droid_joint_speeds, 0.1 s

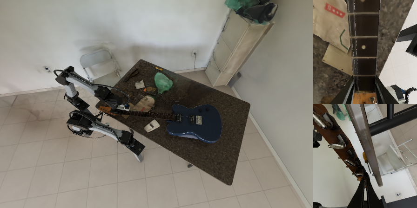R joints 111 146 82 -85 81 -100, 40 41 20, 97 24 -8, -15 31 -94, 6. L joints -73 111 80 -40 -3 -9, 138 -103 62, 15 -29 -95, -89 -45 0, 40. Camera -112 -614 988, 43 30 -85, 58 -82 1

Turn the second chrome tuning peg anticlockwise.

[0.00, 0.05, 0.05, -0.12, -0.01, 0.11, 1.00, 0.00, 0.00, 0.00, 0.00, 0.00, 0.00, 0.67]
